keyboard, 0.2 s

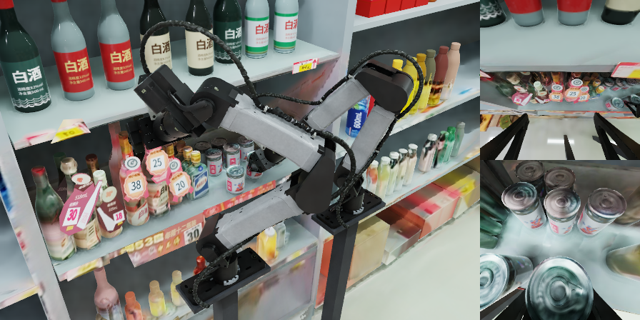R 47 718 1103, -49 73 47, 70 0 72, 51. L -194 452 818, -51 54 67, 80 1 60, 93. Camera 777, 0 54 84, 100 0 0

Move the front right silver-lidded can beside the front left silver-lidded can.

R> x13
